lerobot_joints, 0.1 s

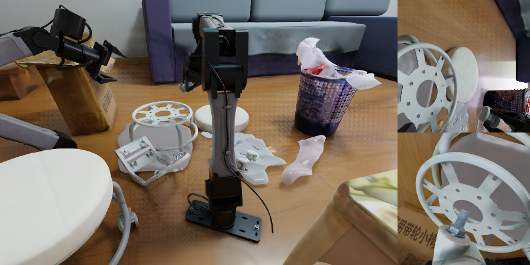R joints 26 106 115 -74 -20 84, 353 -38 250, 19 49 -85, -76 -48 -44, 40. L joints -22 46 63 -44 -4 -77, 257 194 320, 85 -26 -46, 34 -39 85, 89. Camera -361 -340 488, 81 29 -50, 34 -94 0
{"right_j1.pos": 26.2, "right_j2.pos": 105.8, "right_j3.pos": 115.0, "right_j4.pos": -74.1, "right_j5.pos": -20.0, "right_j6.pos": 83.9, "right_grip.pos": 44, "left_j1.pos": -22.1, "left_j2.pos": 45.9, "left_j3.pos": 63.2, "left_j4.pos": -44.3, "left_j5.pos": -3.9, "left_j6.pos": -76.5, "left_grip.pos": 96}

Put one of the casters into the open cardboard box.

{"right_j1.pos": 26.2, "right_j2.pos": 105.8, "right_j3.pos": 115.0, "right_j4.pos": -74.1, "right_j5.pos": -20.0, "right_j6.pos": 83.9, "right_grip.pos": 27, "left_j1.pos": -26.5, "left_j2.pos": 48.0, "left_j3.pos": 56.6, "left_j4.pos": -32.6, "left_j5.pos": -2.7, "left_j6.pos": -72.5, "left_grip.pos": 95}
